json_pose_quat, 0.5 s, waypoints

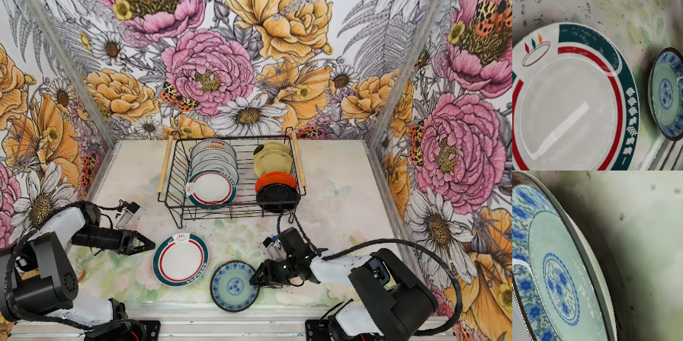R 134 -67 23, -13 78 -61, 11 -60 -79, 29. L 217 255 106, 10 -80 -60, -38 -58 72, 49. Camera -128 -66 882, 63 0 -77, 0 -100 0
{"right": {"position": [0.134, -0.067, 0.023], "rotation": [0.438, -0.895, -0.076, 0.034], "gripper": 0.029}, "left": {"position": [0.217, 0.255, 0.106], "rotation": [0.431, 0.880, -0.154, 0.130], "gripper": 0.049}}

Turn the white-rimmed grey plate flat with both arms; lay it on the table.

{"right": {"position": [0.166, -0.112, 0.054], "rotation": [0.394, -0.912, -0.114, -0.005], "gripper": 0.031}, "left": {"position": [0.248, 0.202, 0.203], "rotation": [0.412, 0.801, -0.232, 0.366], "gripper": 0.050}}
